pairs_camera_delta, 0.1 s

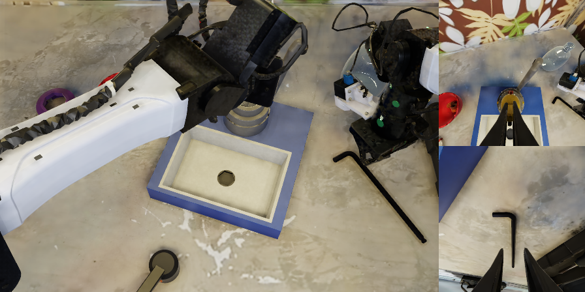R 261 16 717, 4 54 84, 87 -44 24, 31. L 47 -118 643, 23 -27 94, 95 29 -15, 8. Camera 696, 0 -48 -88

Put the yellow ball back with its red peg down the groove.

R: position x=+0 y=+0 z=+0 grip=+1 | L: position x=-5 y=+4 z=+15 rotation rx=-0.5 ry=-0.5 rz=-0.7 grip=-8
